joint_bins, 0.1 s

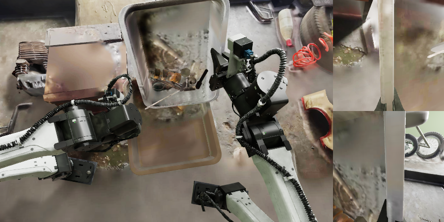R joints 21 65 59 -1 -11 -4, 358 -115 599, 84 53 -13, 54 -84 5, 6. L joints -58 66 58 -56 -7 -79, 159 73 411, 33 -30 -89, 31 -86 41, 6. Camera 21 0 1057, 31 -4 -95, 18 -98 10

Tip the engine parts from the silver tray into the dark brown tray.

130 121 117 139 129 124 0 129 127 128 129 129 129 0
